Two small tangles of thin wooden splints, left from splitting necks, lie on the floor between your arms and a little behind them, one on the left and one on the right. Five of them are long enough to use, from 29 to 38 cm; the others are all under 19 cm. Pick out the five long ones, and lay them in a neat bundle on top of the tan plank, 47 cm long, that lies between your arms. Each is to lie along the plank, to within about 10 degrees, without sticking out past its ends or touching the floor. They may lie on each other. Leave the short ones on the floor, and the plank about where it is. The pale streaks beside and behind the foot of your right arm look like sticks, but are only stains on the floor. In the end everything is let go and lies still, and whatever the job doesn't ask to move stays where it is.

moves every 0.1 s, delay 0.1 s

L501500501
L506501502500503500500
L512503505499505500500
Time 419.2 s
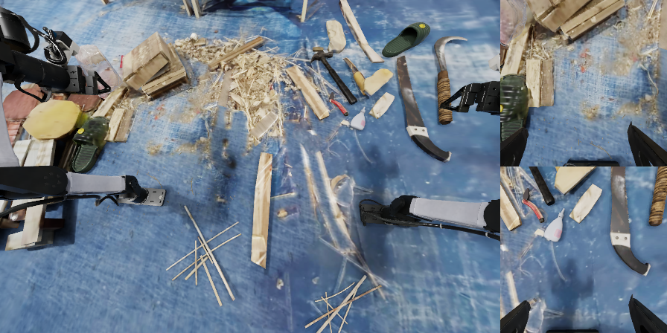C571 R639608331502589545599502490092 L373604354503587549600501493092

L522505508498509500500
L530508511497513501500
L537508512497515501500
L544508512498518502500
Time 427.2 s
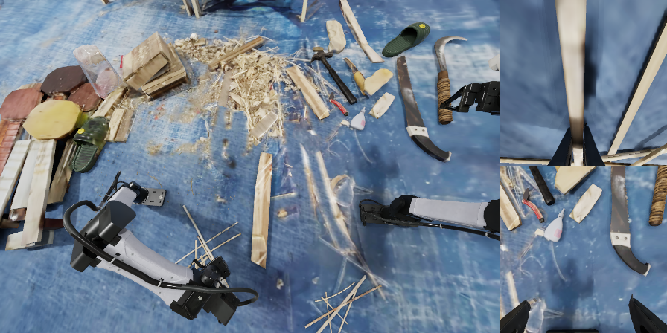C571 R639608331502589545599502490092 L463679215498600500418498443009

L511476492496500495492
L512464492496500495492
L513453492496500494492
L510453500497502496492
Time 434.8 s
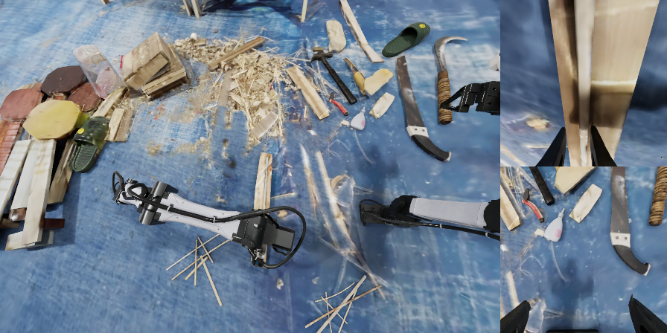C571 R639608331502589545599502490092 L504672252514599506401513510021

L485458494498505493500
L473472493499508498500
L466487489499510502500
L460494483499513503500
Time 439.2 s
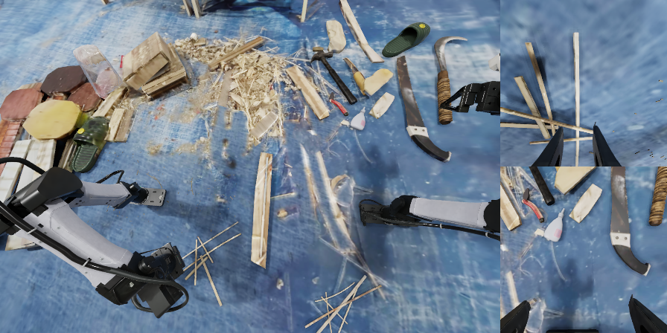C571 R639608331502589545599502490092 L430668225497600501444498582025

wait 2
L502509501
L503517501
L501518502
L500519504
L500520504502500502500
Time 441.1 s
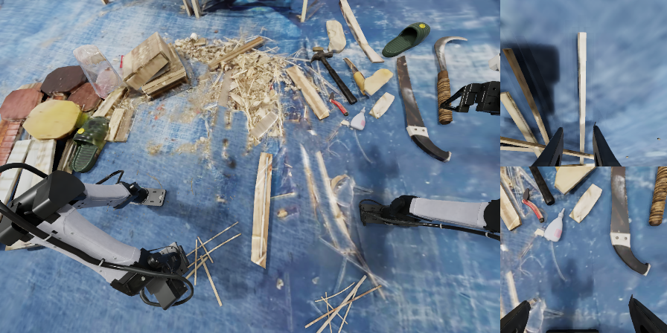C571 R639608331502589545599502490092 L431678224499600498444501583025

L499508504503500502500
L500504502
L501502501
L501502501
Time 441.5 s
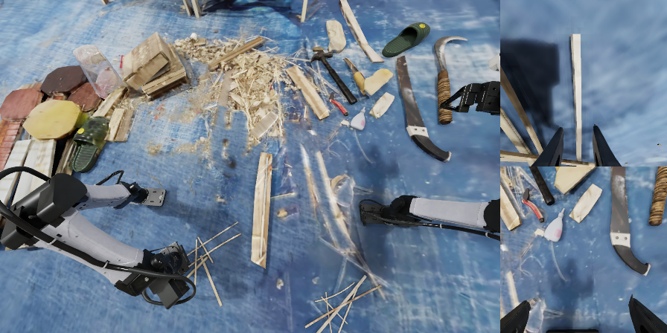C571 R639608331502589545599502490092 L430680225498600500444499583025

L501502501
L501502501
L501502501
L501502501
L501502501
L501502501
hold
L501502501
L501502501500500500475
L501502501500500500475
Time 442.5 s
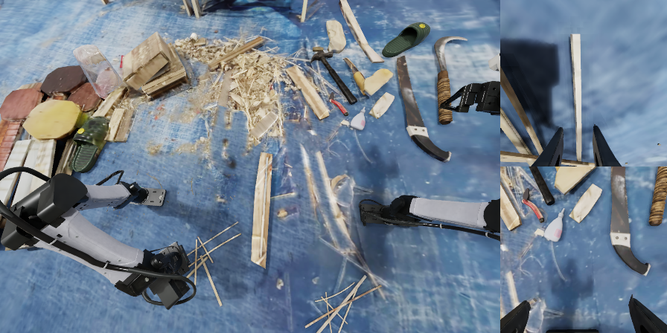C571 R639608331502589545599502490092 L430680225497600500444498583017

L500502502501499500493
L500502502501499500495
L500502502501499500495
L500501502501499500495
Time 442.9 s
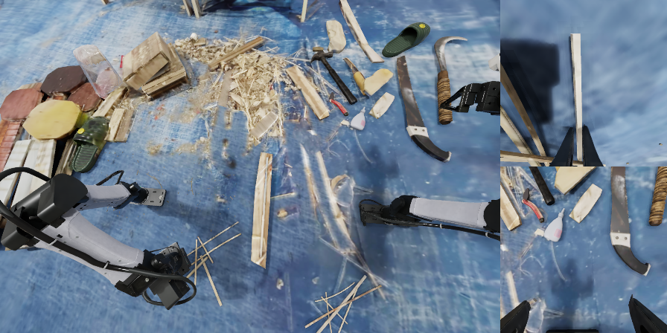C571 R639608331502589545599502490092 L430680225498600500444499583007

L504493497499500498495
L509484492497500497495
L511473491496499496495
L512463489495499495495
L508462493495499495495
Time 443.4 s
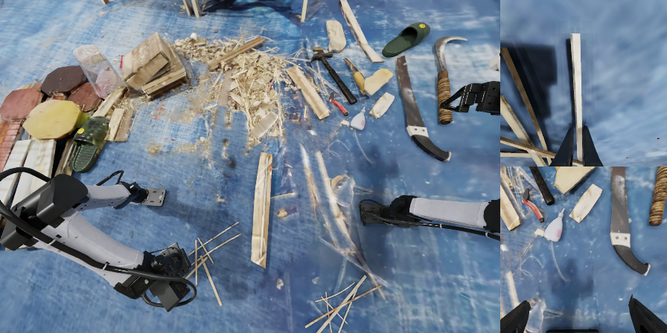C571 R639608331502589545599502490092 L431678224497600501444498583007

L506463496495500495495
L502468503496500496495
L501474508496500496495
L498481515496500496495
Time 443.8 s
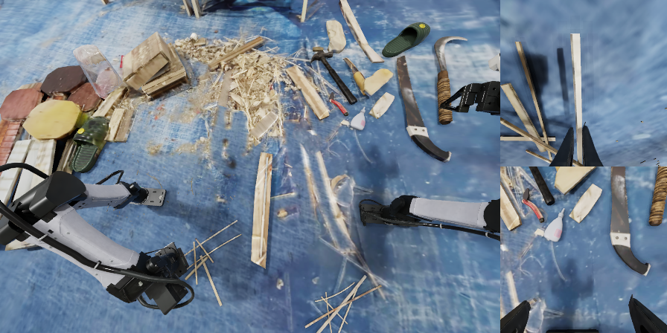C571 R639608331502589545599502490092 L430673226495600502444496583007

L493486521497500497495
L492489518
L495487514498500497495
L497485512497500497495
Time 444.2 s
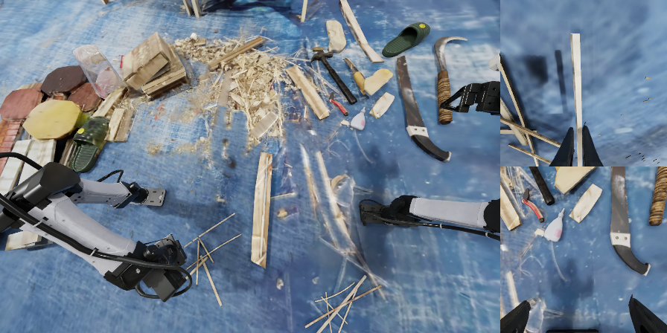C571 R639608331502589545599502490092 L428672232495600503444495583007

L498484512497500497495
L498485509497501497495
L498479507497501496495
L497474507497501497495
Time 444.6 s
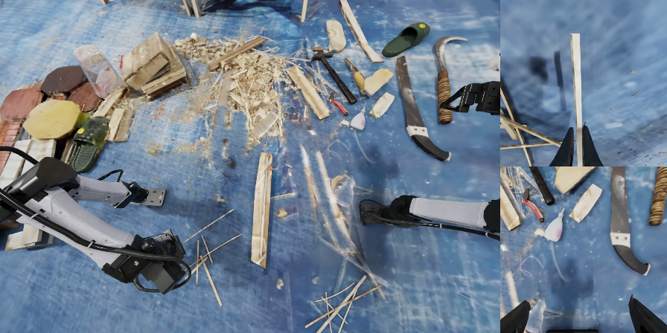C571 R639608331502589545599502490092 L427670235494600503444495582007

L499476505497500496495
L503481500496500495495
L505484497496500495495
L505485497496500495495
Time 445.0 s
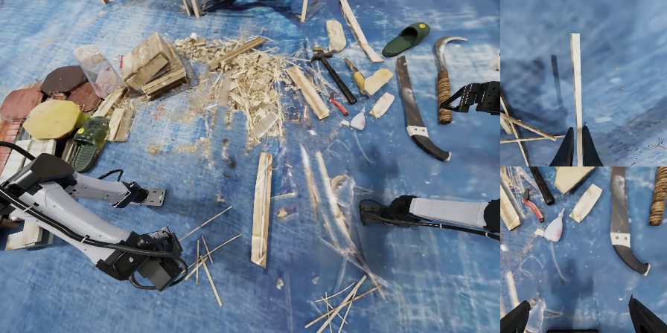C571 R639608331502589545599502490092 L426667238493600503444493583007

L505485497496500495495
L505485497496500495495
L504487497497500496495
L504492498498500497495
L503496499
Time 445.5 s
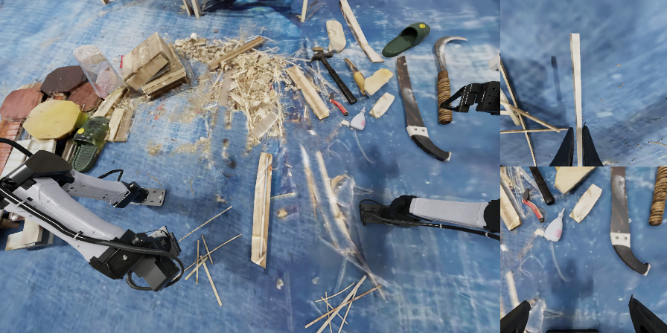C571 R639608331502589545599502490092 L426664237496600501444497583007

L501498500
L501499500
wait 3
L513499502499496499495
L526499505499491499495
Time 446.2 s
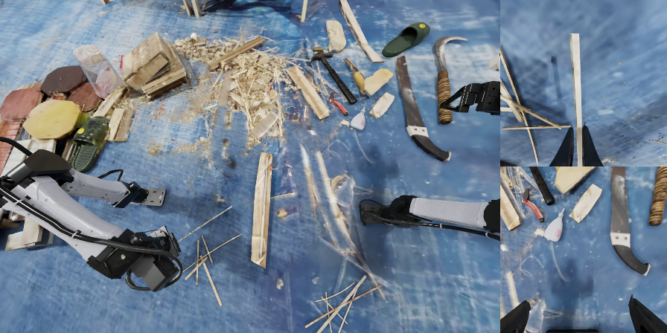C571 R639608331502589545599502490092 L427664237498600500444499583007

L535499509499488499495
L536504510500487501495
L536507511501487501495
L537507510500487501495
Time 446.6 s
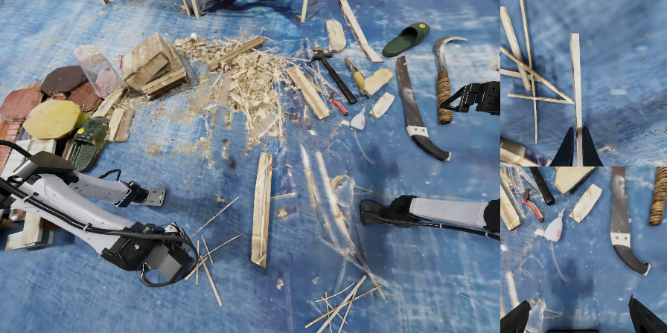C571 R639608331502589545599502490092 L439661240502600497433503574007

L537507510500486501495
L538507509500485501495
L537508509500484501495
L537509509500484501495
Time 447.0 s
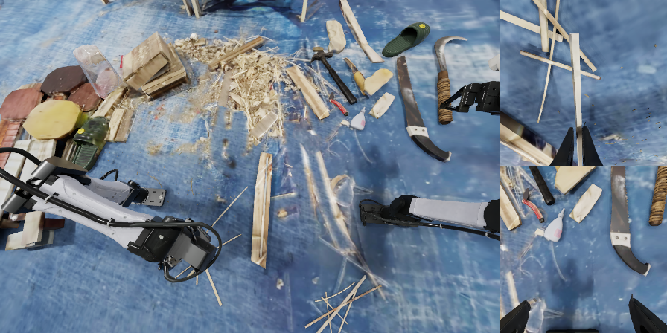C571 R639608331502589545599502490092 L453660243505600496423506564007

L536509510500484501495
L536509510500484501495
L536509510500483502495
L536510511500483502495
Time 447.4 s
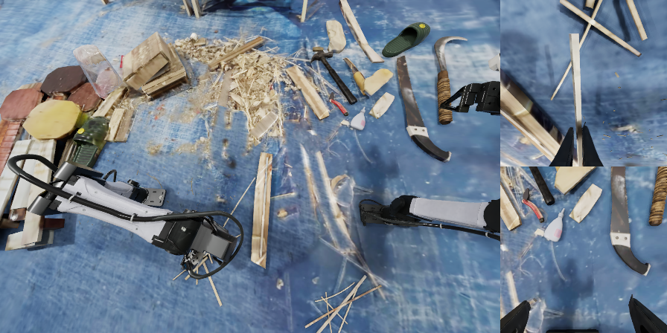C571 R639608331502589545599502490092 L467659246509599495415510551007

L537511511500483502495
L536511511501483502495
L537511510501483501495
L537512510501483501495
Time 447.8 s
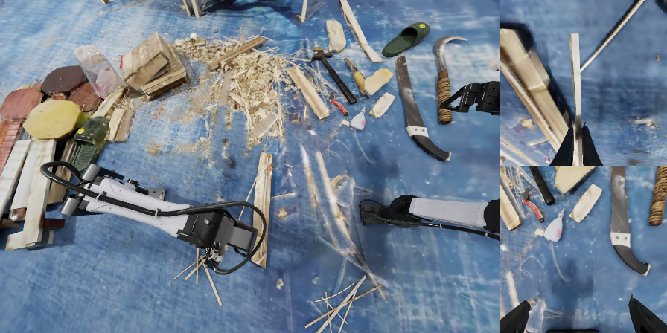C571 R639608331502589545599502490092 L481658249512599496408512537007

L537513511501482501495
L536514511500482502495
L524515508500487502495
L520519506500489503495
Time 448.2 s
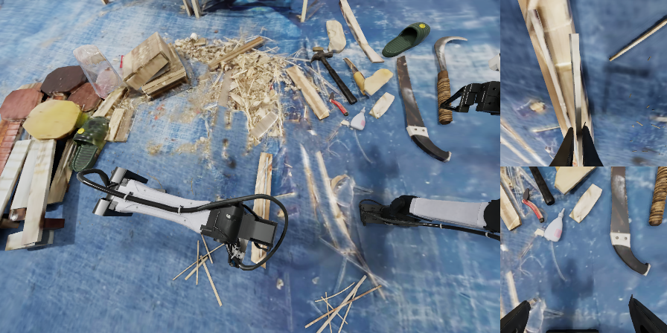C571 R639608331502589545599502490092 L494657253514599498403514522007

L518521505501490504495
L515522504501491504495
L509528504501493505495
L504530503501494506495
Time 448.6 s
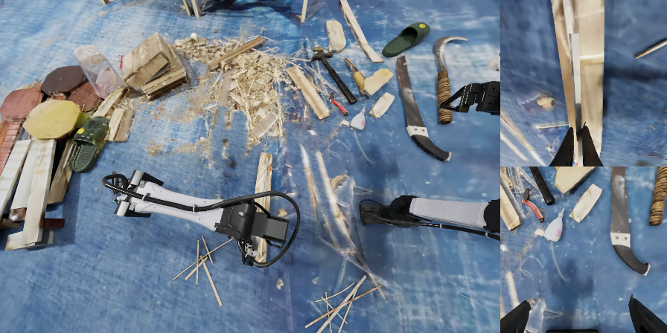C571 R639608331502589545599502490092 L500659254515599499402515514007

L502530502501495506495
L500528501501496506495
L499526501501497506495
L499525501501498505495
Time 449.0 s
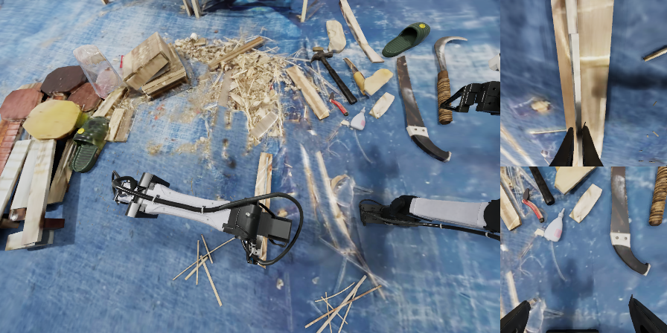C571 R639608331502589545599502490092 L501663254512599500401512511007

L498526501501498505495
L498527501501498506495
L497529501501498506495
L497528501501498506495
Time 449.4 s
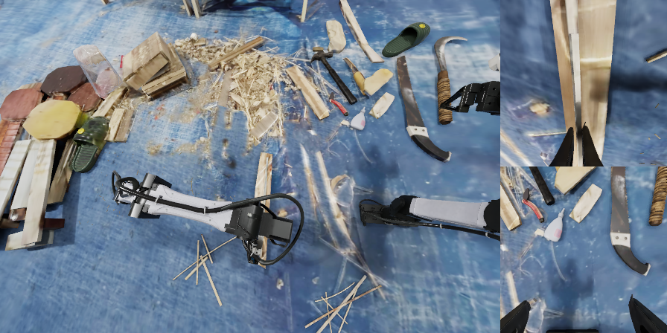C571 R639608331502589545599502490092 L501664254512599500401511511007

L497523501501498505495
L497521502501498505495
L497521502501498505495
L497521501501498505495
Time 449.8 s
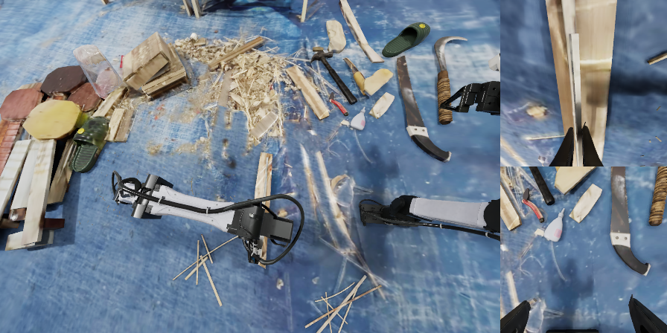C571 R639608331502589545599502490092 L501666254511599500401511511007

L497520501501498504495
L497516501500498504495
L498509501
L498506501
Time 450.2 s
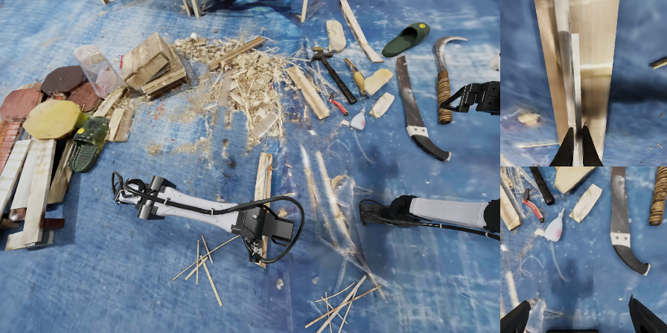C571 R639608331502589545599502490092 L501670254508600501401508510007

L499503500
hold
hold
L499500499500500500514
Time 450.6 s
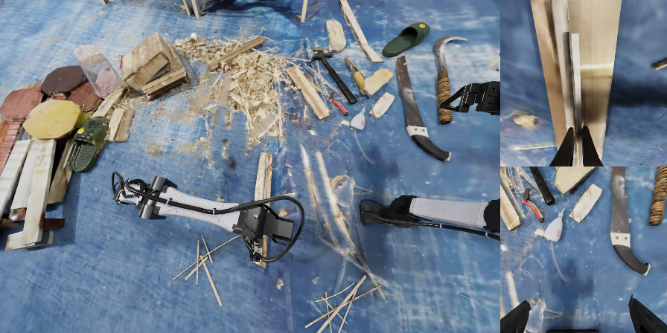C571 R639608331502589545599502490092 L501671255507600501401507509007

L499500499500500500513
L503488499500500497509
L508476498499501493500
L507466497499499492500
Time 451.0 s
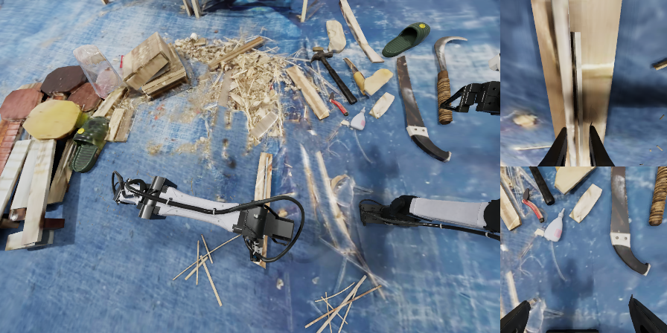C571 R639608331502589545599502490092 L501671255507600501401507509019

L506455496499498490500
L502456495499492490500
L497460494499488492500
L491468492499482494500
